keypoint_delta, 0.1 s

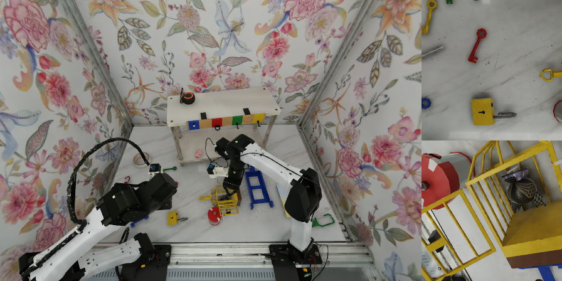R 80 725 331, -8 97 -24, 36 26 90, 54. L -179 632 264, 5 85 52, 100 -8 4, 0. Camera 878, -1 77 64, 100 1 0

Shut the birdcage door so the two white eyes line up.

R510494501490500527465485451 L525512492480495512481495507
